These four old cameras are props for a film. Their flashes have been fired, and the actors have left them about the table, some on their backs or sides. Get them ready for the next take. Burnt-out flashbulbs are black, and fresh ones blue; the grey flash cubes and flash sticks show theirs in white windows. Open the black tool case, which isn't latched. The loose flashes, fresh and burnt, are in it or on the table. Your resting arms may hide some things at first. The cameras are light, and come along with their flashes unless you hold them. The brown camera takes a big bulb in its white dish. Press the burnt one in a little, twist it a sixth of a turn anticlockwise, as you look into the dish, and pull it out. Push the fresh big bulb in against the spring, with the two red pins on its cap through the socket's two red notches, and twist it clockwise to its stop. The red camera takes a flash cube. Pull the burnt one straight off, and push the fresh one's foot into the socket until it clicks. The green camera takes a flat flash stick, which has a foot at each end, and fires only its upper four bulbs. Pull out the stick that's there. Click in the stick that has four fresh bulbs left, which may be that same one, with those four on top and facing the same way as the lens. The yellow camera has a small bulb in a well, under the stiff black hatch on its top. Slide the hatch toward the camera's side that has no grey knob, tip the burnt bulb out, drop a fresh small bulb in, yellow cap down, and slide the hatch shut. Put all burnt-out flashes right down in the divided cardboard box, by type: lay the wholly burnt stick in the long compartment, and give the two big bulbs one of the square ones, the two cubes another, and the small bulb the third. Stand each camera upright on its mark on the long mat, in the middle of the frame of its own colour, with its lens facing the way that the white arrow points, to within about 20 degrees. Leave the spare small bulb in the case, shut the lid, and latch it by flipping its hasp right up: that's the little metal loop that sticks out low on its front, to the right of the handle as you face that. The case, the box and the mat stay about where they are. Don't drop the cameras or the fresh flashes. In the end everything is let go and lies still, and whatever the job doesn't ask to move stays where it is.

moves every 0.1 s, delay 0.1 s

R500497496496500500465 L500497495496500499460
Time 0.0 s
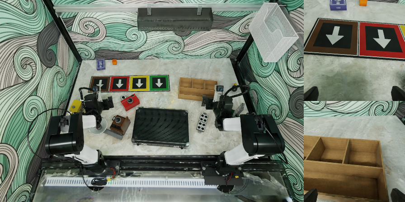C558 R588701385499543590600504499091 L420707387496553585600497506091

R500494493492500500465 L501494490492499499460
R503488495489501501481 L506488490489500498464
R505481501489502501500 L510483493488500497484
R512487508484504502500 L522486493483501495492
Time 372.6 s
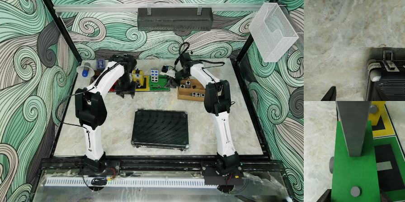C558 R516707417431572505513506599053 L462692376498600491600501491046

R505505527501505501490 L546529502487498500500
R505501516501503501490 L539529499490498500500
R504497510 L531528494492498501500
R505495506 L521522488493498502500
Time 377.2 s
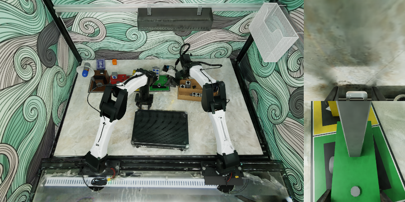C558 R518715426430570509518505598053 L482721372496596474600501490040

R501503499 L502498503
R501503500 L501498502
R501502499 L501498502
R501502499 L501498501
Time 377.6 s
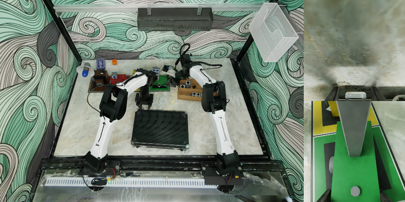C558 R518715426429570509518505598053 L482721373496597474600501490040

R501502499 L501498501
R501502499 L501498501
R501502499 L500498500
R501502499 L499498499
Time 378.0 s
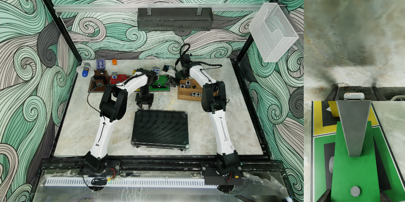C558 R518715426429570509518505598053 L483720374497597476600500490040

R501502499 L498498497
R502503499 L497499497
R502502500 L497499496
R501502499 L497499496
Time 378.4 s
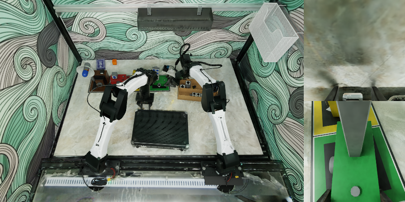C558 R518715426429570509518505598053 L483720374498597477600500490040

R501502499 L497499496
R501502499 L498500497
R502502499 L499500498
R501502499
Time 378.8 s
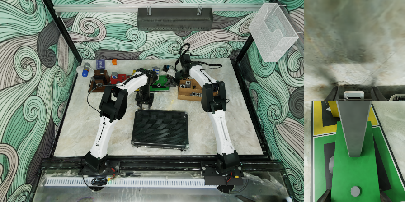C558 R518715426429570509518505598053 L483720373497597475600501490040

R501502499
R501502500
R501502500
R500500500500500500517 L500500499500500500495
R500498501501500500517 L499501498500500500495
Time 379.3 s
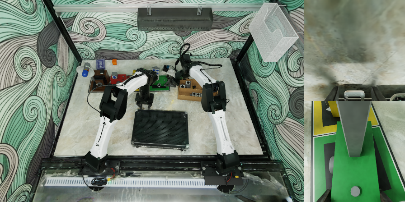C558 R518715426429570509518505598053 L482720373497597475600501490040

R500498500501500501513 L499501498500500500495
R499495500 L499501498500500500495
R501491498501499502500 L500500499500500499495
R504488496 L500500500501500499495
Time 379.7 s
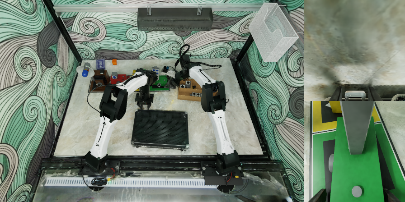C558 R518717426430571509517505598068 L482720373496597474600501490031

R512482492497500501500 L501500500501500499495
R518477488495501500500 L501500501501500499495
R526464483491503498500 L500500502501500500495
R533452479487505496500 L500500501500500500495
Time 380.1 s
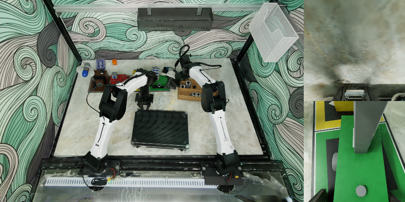C558 R518718425430571507515504599068 L482720372497597474600501490026

R538443472483510491500 L500500501500500500495
R539437466480513487500 L501500501500500500509
R538434458479518482500
R534431456482520480500
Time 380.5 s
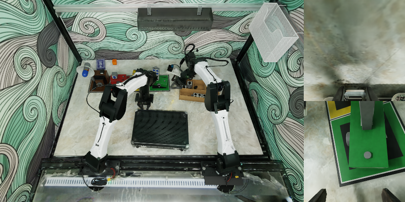C558 R527712418437577499522520596068 L482720372497597474600501490026

R523436442485520479500
R515445431487519479500
R501458419489515480500
R488465419493510483500
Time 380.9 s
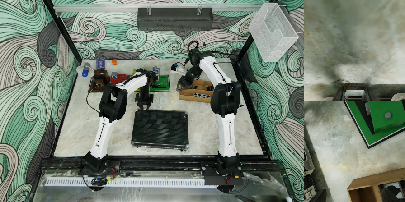C558 R537698399457590490546531583068 L482720372497597474600501490026

R482472424498508486500
R481476430502507488500
R477480440509508490500
R471483447515508493500
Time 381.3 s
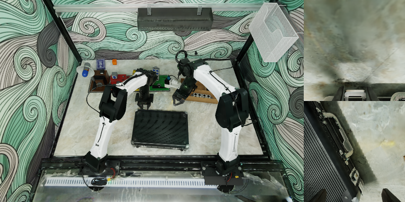C558 R532694371474595483553529579068 L482720372497597475600501491026

R468492444519507496500
R466499440522507499500 L500502500
R472502454521508503500 L500502500
R475500472520509506500 L500501500
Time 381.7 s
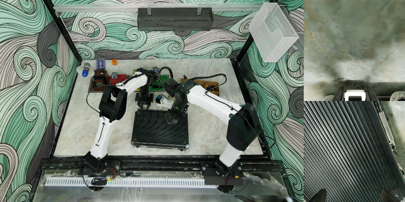C558 R523696346486599492554514583068 L482719373497597475600501491026

R480497493517510509500 L500499501
R482497499515509510500 L500498501
R485498501512506510500 L500496501
R487500502510505510500 L499495500
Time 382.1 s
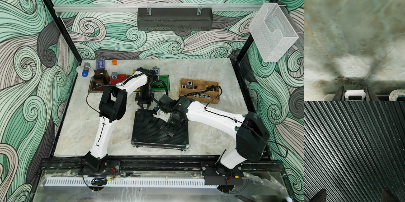C558 R520701337486599503557505582068 L482719373497597475600500491026

R490500504508504509500 L499495499
R491499505506503508500 L498494498
R491497505506502507500 L498493497
R492500504505502506500 L498492496
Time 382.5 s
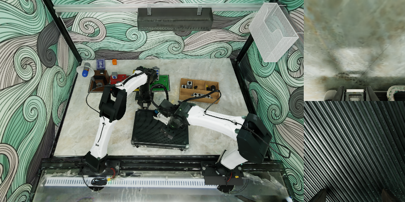C558 R519704337485599506559504581068 L483717373497597476600500491026

R497505500502502503500 L498491495
R502510497500501500500 L498489494
R507515494498501497500 L498488493
R511519490497501495500 L498486491
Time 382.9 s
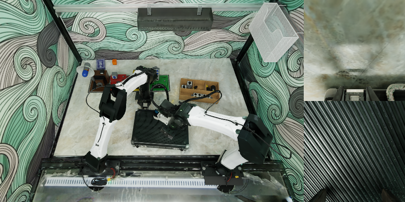C558 R519704337484598507559504581068 L483716373497597476600500491026

R512520489496501494500 L497485489
R514522488495501493500 L497483488
R514522488495501493500 L497482486
R513522489496501494500 L497482484
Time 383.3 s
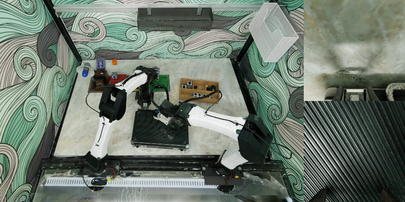C558 R519704337483598507559504581068 L483716373497597476600501491026

R513521489496501494500 L497484484
R513521489496501494500 L497486484
R513521489496501493500 L497489484
R512521489496501493500 L497491485
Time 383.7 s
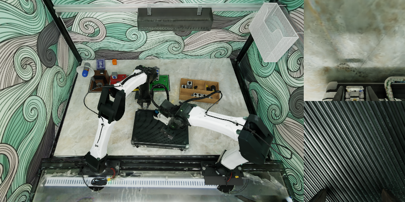C558 R519704337483598507559504581068 L483713373497597477600500491026

R512521489496501493500 L497491485
R513521489496501493500 L497492485497500501500
R513521489496501493500 L497492485497500501500
R513521489496501493500 L497492486497500501500
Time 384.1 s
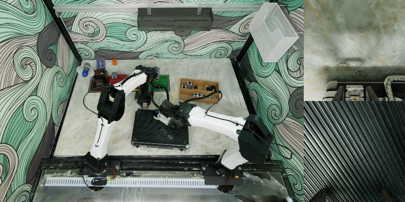C558 R519704337483598507559504581068 L482713373498598478600500491026

R513521489496501493500 L497493486496500501500
R512521489496501494500 L497496488496500501500
R512521489496501494500 L497498491496500501500
R513521489496501493500 L498500492496500501500
